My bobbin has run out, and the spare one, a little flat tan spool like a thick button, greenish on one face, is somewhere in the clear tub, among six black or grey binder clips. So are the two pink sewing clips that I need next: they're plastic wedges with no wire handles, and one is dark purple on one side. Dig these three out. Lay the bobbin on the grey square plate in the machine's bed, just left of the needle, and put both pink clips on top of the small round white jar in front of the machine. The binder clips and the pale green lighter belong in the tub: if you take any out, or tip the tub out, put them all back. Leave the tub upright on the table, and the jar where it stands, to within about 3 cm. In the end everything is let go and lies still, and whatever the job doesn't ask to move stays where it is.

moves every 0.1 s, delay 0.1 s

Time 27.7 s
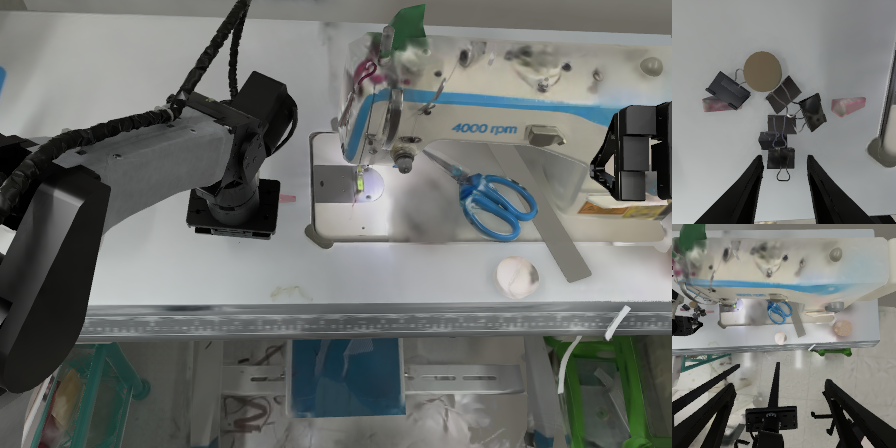C559 R573594323499588547600500502093 L485670350501598519600500494046

hold
hold
hold
hold
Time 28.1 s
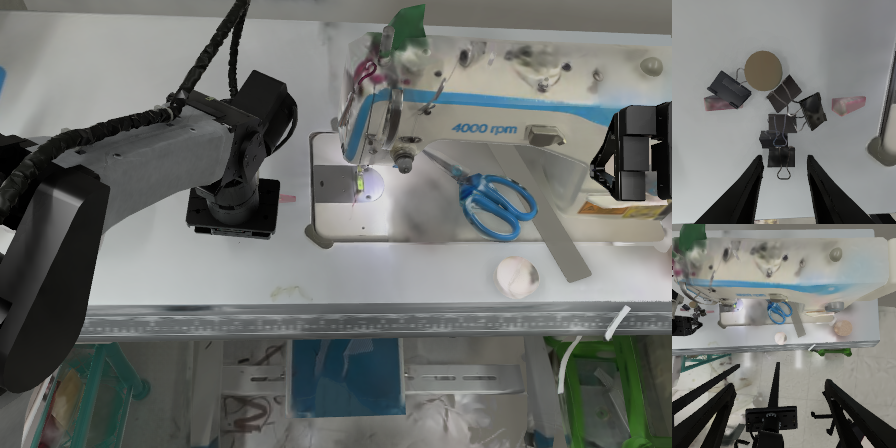C559 R573594323499588547600500502093 L485670350501598518600500494046

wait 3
L500500500501500500470
L500500500501500500470
L500500500501500500483
L500500500500500500491
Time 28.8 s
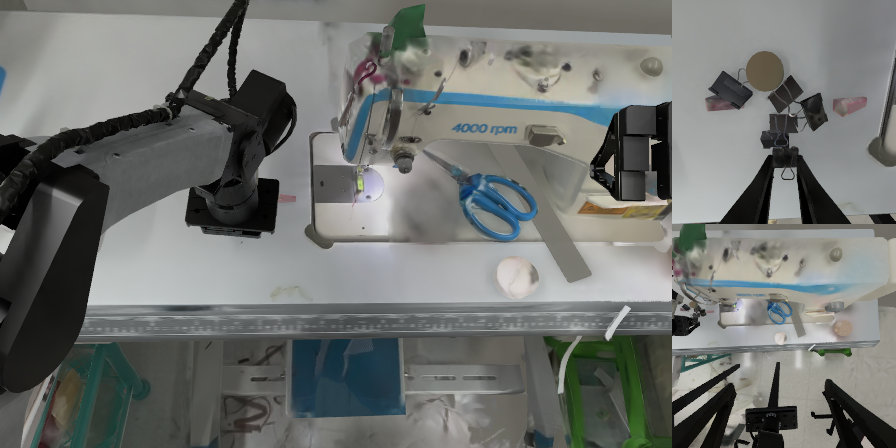C559 R573594323499588547600500502093 L485670350501598518600500494025

L500500500500500500491
L500500500500500500491
L501472504507501497490
L502443508513501494490
L491427507513502493490
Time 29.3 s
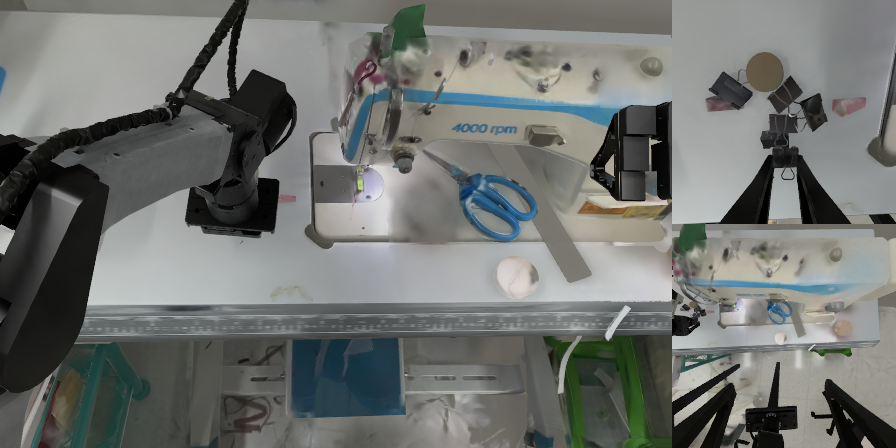C559 R573594323499588547600500502093 L485668350502598520600499494025

L479419506512503493490
L448438498500503497490
L424460490490504501490
L410476489486505503490
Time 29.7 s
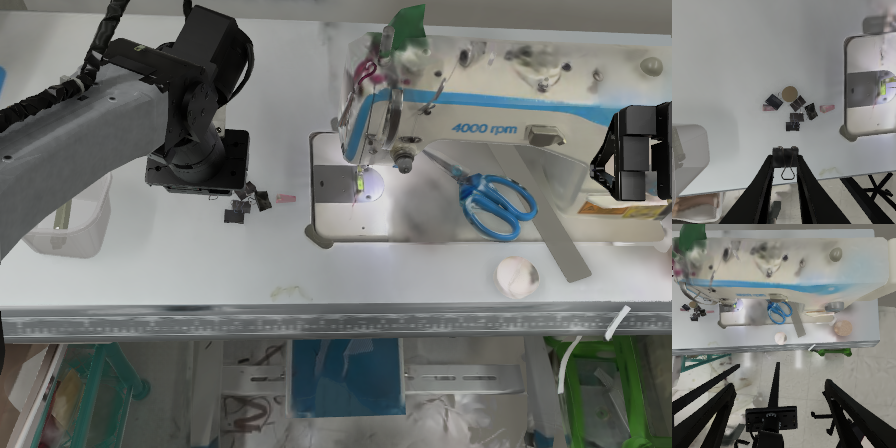C559 R573594323499588547600500502093 L471647354505596528600496496025

L408481487486506504490
L418490490488506503490
L427501495489506503490
L458529499492506500490
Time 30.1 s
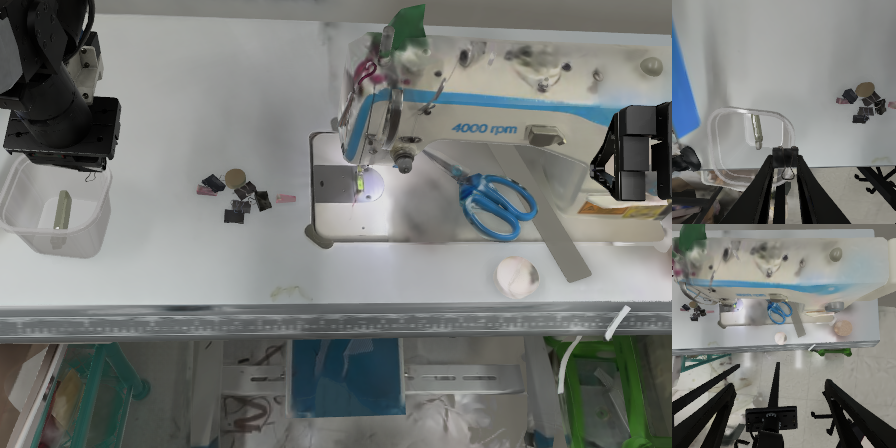C559 R573594323499588547600500502093 L438643354498598518600502500025

L484552503495505498490
L504557496495505497490
L512554493495505497490
L511536497497503497490
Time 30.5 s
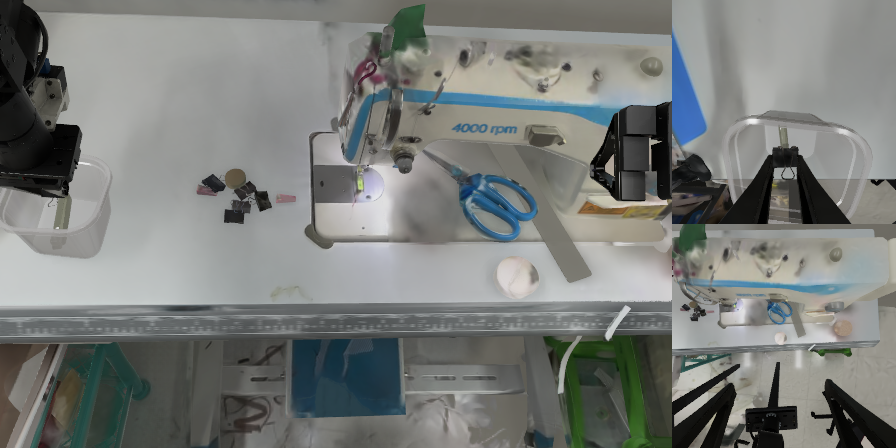C559 R573594323499588547600500502093 L431660351498600508600502498025

L510523501500503497490
L509512503502502497490
L509509502501502497490
L509508500500502497514
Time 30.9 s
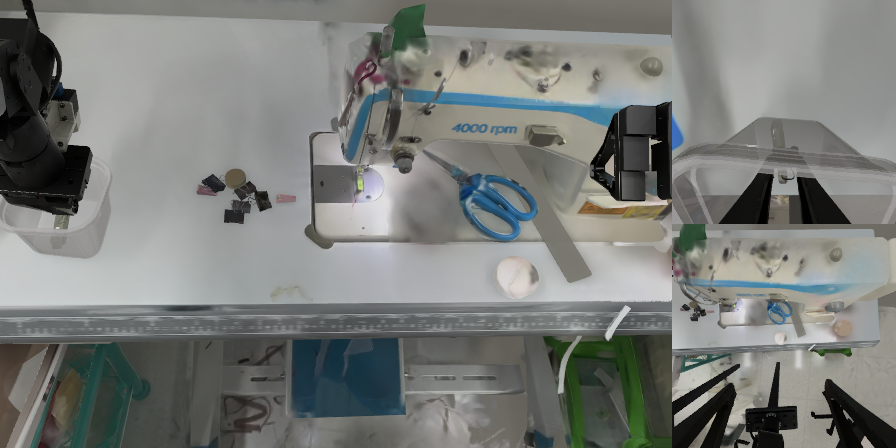C559 R573594323499588547600500502093 L432664352498600508600502498025

L509507499500502497509
L509474503508502497506
L510441507517502498500
L521422504521501497500
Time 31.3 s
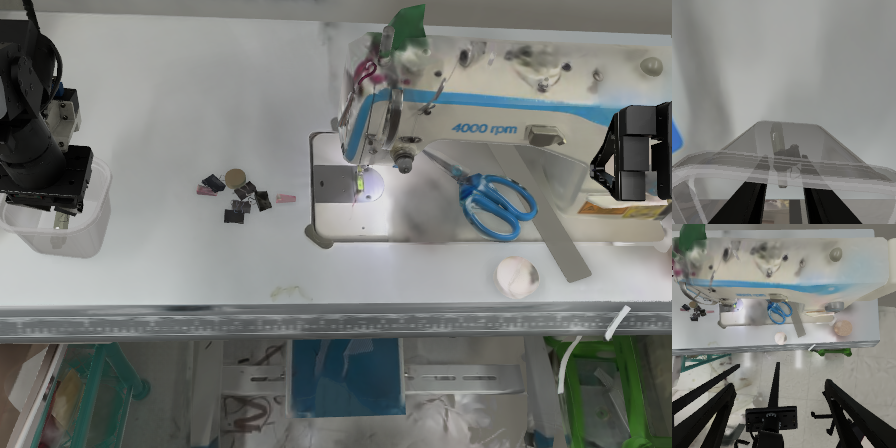C559 R573594323499588547600500502093 L432662352498599512600502498034

L532412501523500496500
L564442497513499493507
L588479493500498491507
L597513492493498492509
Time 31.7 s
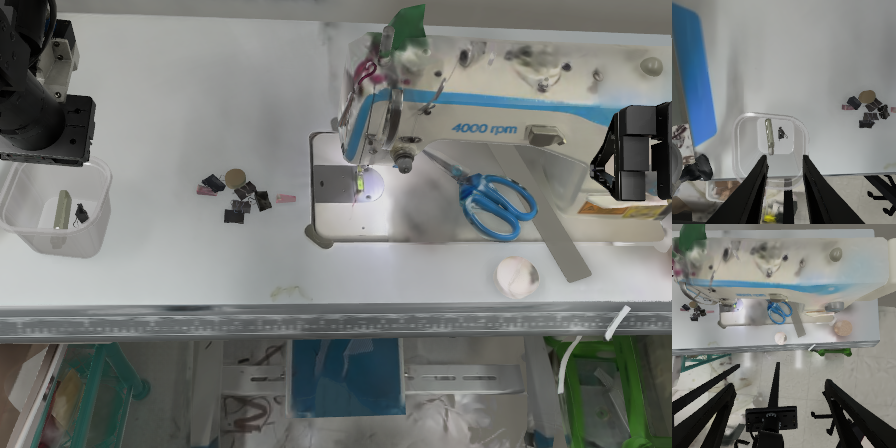C559 R573594323499588547600500502093 L447639354501595532600500495041

L592527494492496493505
L574540496496494496500
L563544502500494499500
L543537505502495500500
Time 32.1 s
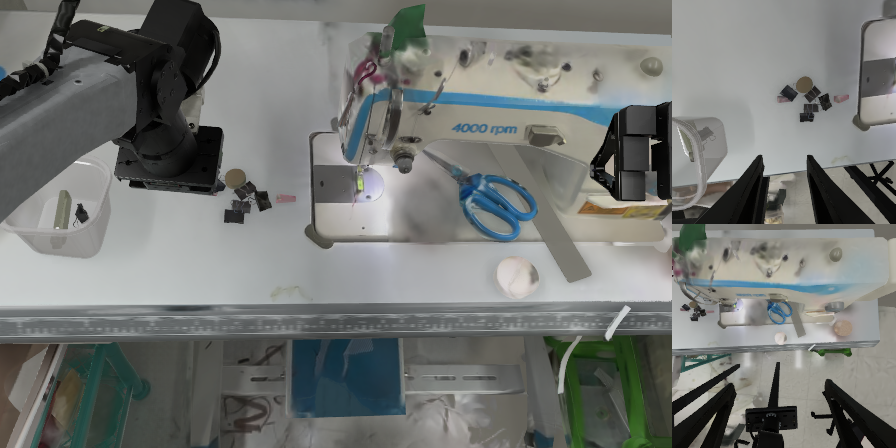C559 R573594323499588547600500502093 L476651351505597524600496493045

L528533502500496501500
L515522500500497501500
L508513499
L504507499
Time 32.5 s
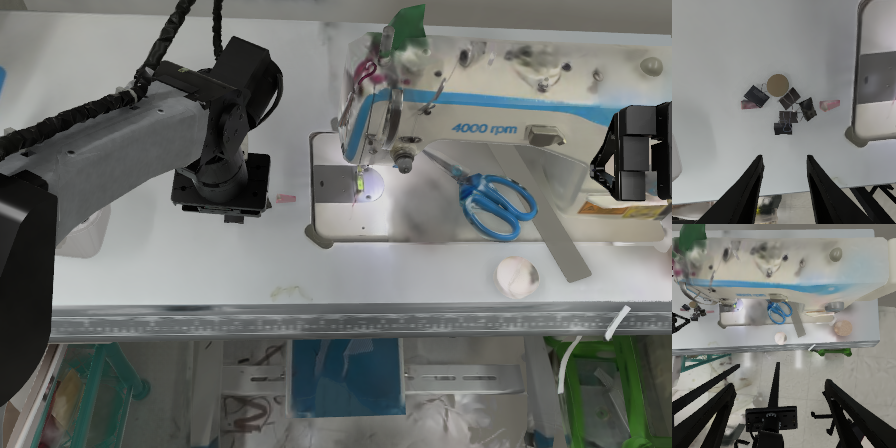C559 R573594323499588547600500502093 L483660352504597524600498495045

L503505499
L503504498
L503504497
L503504497
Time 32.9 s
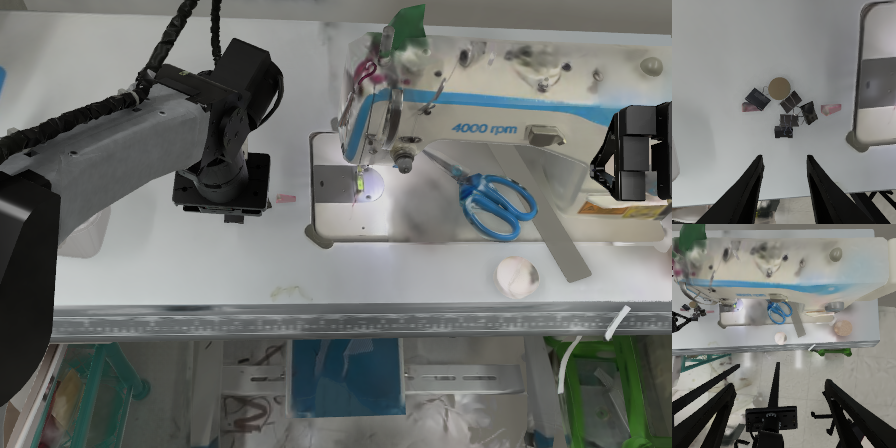C559 R573594323499588547600500502093 L483660352503597525600497496045

L503504496
L502504496
L501504497
L500502499
hold
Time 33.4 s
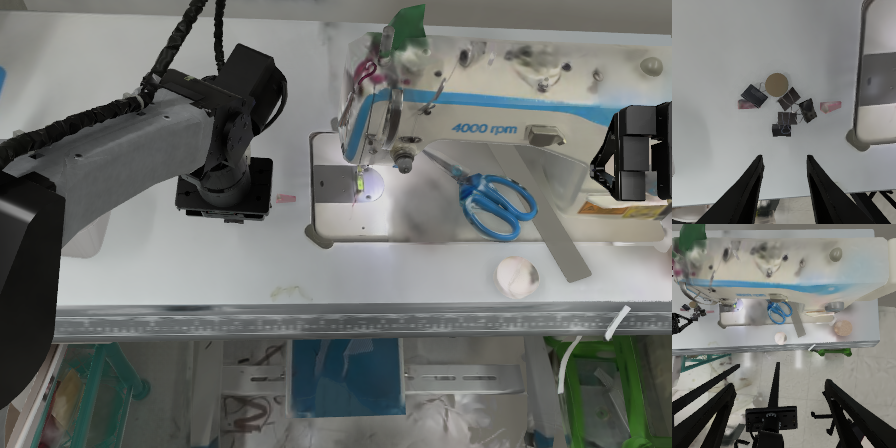C559 R573594323499588547600500502093 L484661351503597524600498496045

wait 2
L498510508498500501500
L496520516497500502500
L496524514496500502500
L496519508496500502500
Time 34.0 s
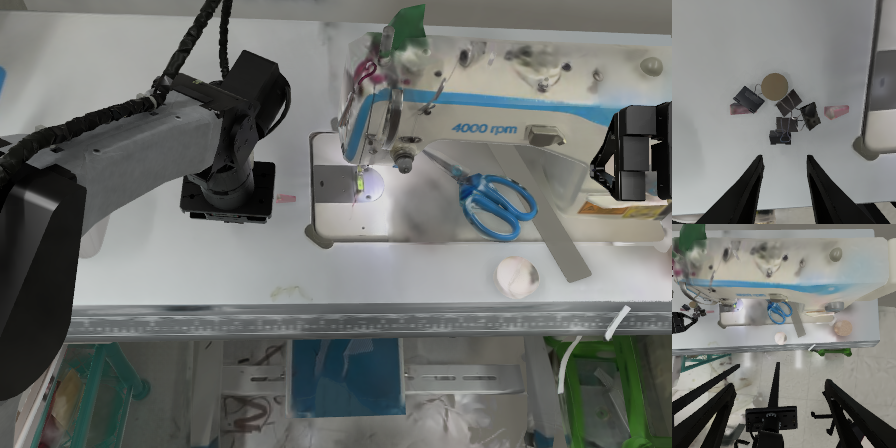C559 R573594323499588547600500502093 L484668353501598520600500496045

L496506505
L499498506
L499497505
L499497505
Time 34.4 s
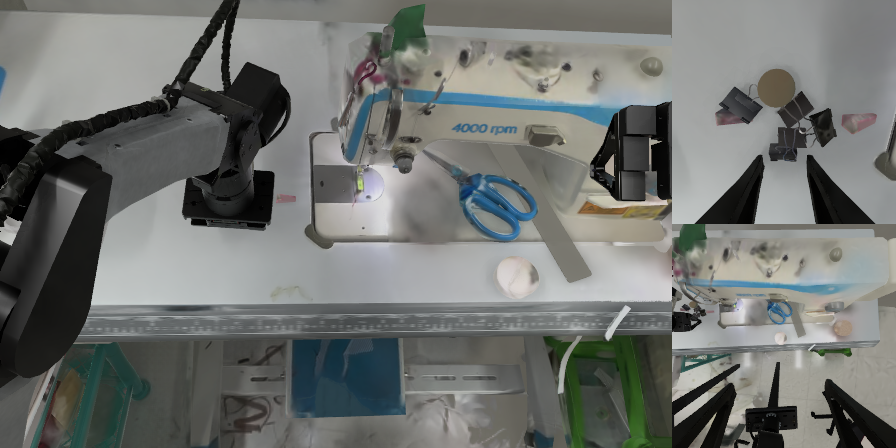C559 R573594323499588547600500502093 L483671353500598518600500497045

L498497505
L498497505
L499497505
L499497505
L499497505
L499497503
L500498501
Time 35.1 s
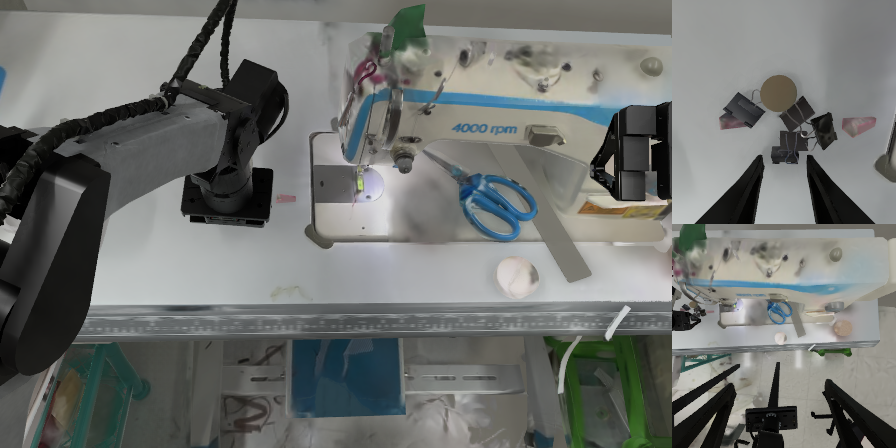C559 R573594323499588547600500502093 L483670354500598519600500496045

hold
hold
hold
L501499500499500500470
L501499500499500500470
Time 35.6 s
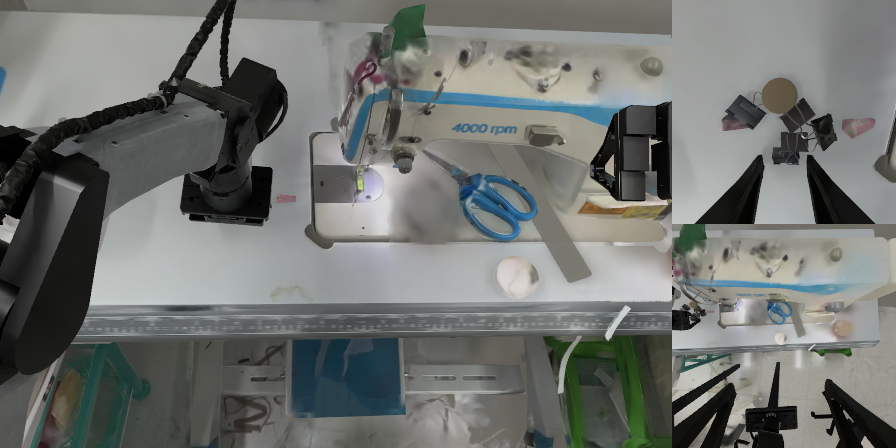C559 R573594323499588547600500502093 L483670354500598519600500496032

L501499499499500500484
L500501497499500500492
L499502496499500500492
L500502497499500500492
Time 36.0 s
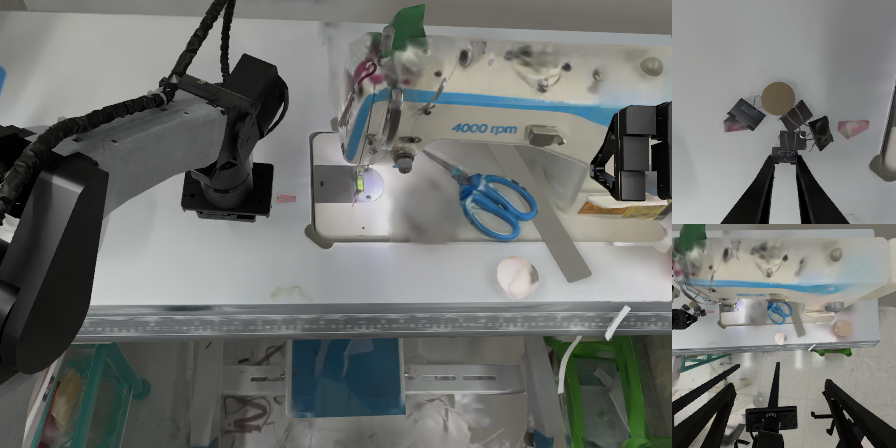C559 R573594323499588547600500502093 L483669355501598519600500496024

L501474501505500497477
L502445505511501494490
L492429503512502494490
L482418500512503493490
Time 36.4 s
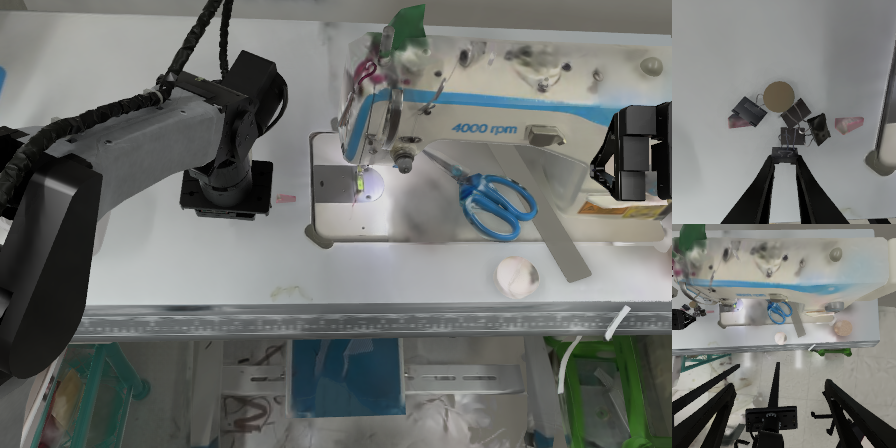C559 R573594323499588547600500502093 L483662355503597523600498495024

L451435489503503496490
L425459477492504500490
L409482473486504503490
L407493472484505505490
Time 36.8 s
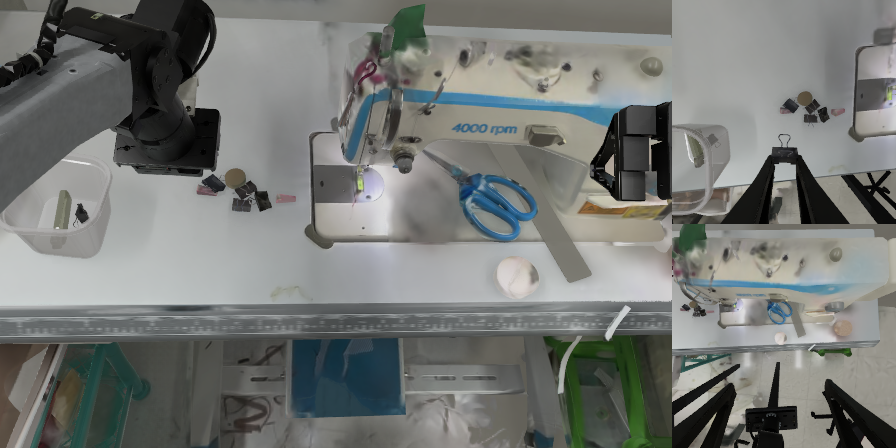C559 R573594323499588547600500502093 L461645355504597524600497498024

L417498478487506504490
L425499485491506504490
L455516497497505501490
L481536507501504500490
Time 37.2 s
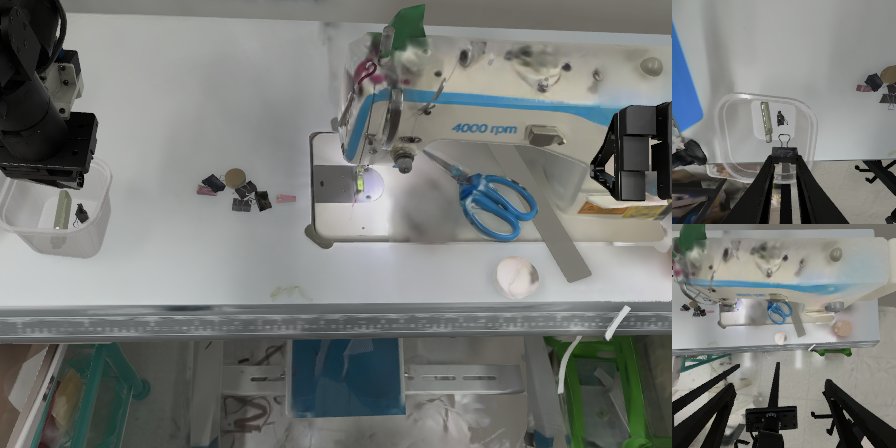C559 R573594323499588547600500502093 L433647349499599512600501500024

L501550502499504499490
L509554495496503498490
L507538498498502498490
L506522504502502498490
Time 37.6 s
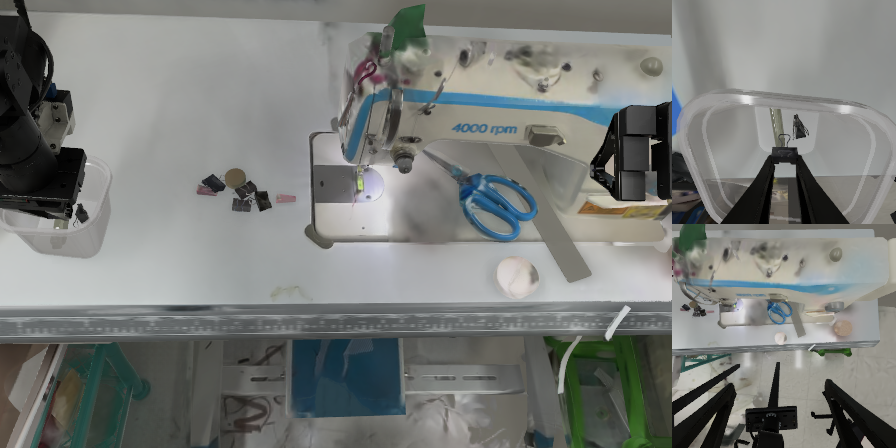C559 R573594323499588547600500502093 L432663346499600505600501497024

L505510507504502498490
L505508506504501498490
L505507504503501498514
L505506503502501498510
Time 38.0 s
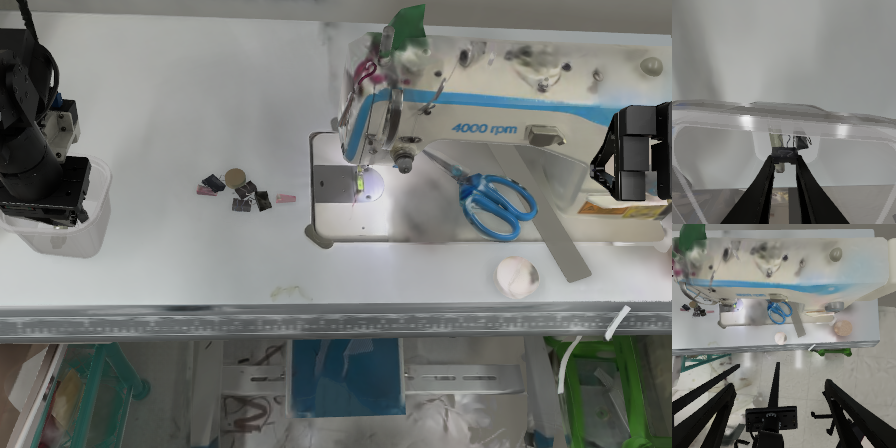C559 R573594323499588547600500502093 L432664347499600507600501497024

L506473508511501499509
L506439512520500499500
L519421510523499499500
L532413508525498498500
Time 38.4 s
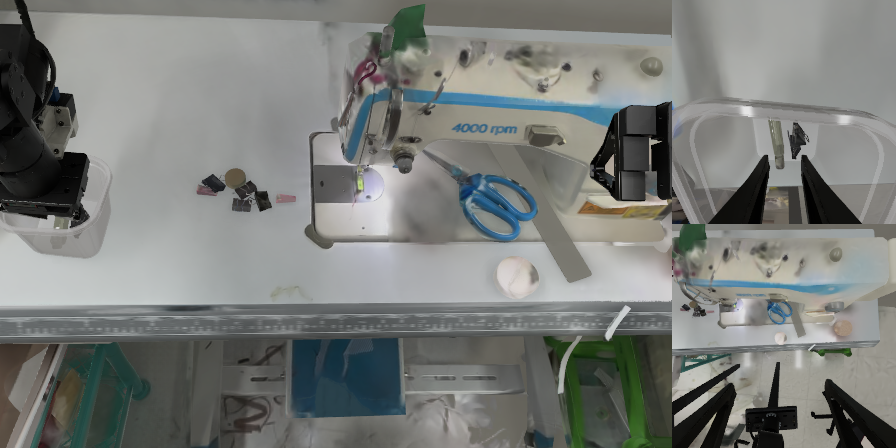C559 R573594323499588547600500502093 L433654349499598518600502497034

L563442505513498495500
L586473504502498493500
L593504505496497493506
L588524504494496495506
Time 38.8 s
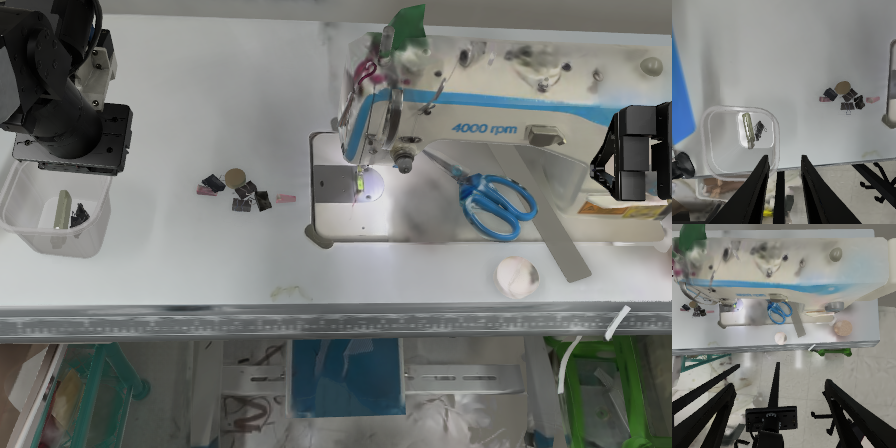C559 R573594323499588547600500502093 L459640352506596529600497492036

L571542502495494498500
L561547505499493501500
L542538507502494502500
L529528509503495502500
